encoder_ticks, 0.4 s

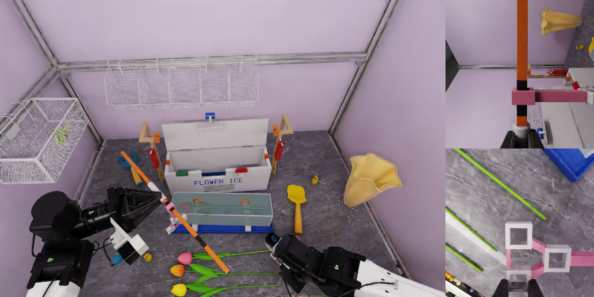R joints 56 49 30 -54 10 12, 120 -186 64, 31 14 -94, 64 -76 10, 20. L joints 3 43 41 5 73 88, 206 149 351, 33 -94 1, 2 0 -100, 14. Camera -62 11 809, 67 -3 -74, -5 -100 -1
2681,2600,2386,1431,2167,2188,20,2081,2540,2510,2110,2876,3052,14

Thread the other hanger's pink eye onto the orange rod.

2784,2563,2355,1545,2299,2055,0,2081,2540,2510,2110,2876,3052,0
